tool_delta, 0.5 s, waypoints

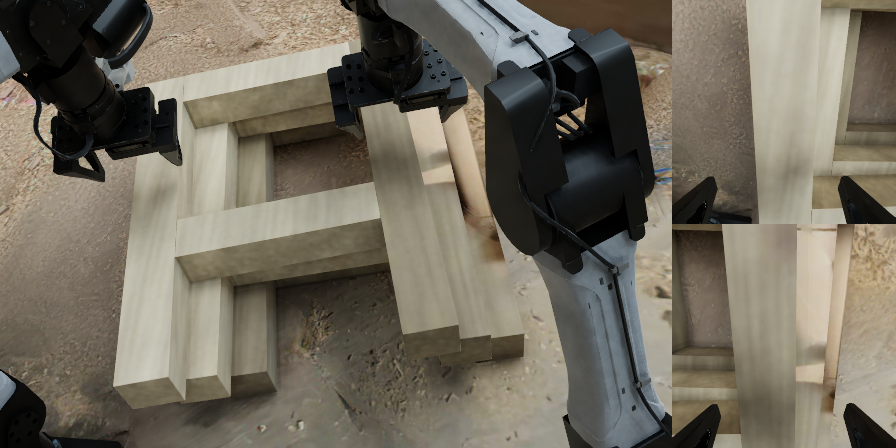R -25 564 615, -3 97 23, 100 1 9, 90. L -326 560 594, 0 97 22, 100 -1 8, 90. Camera 754, -13 76 64, 99 17 0

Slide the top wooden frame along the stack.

R504486507499497499499 L498506511503498498499
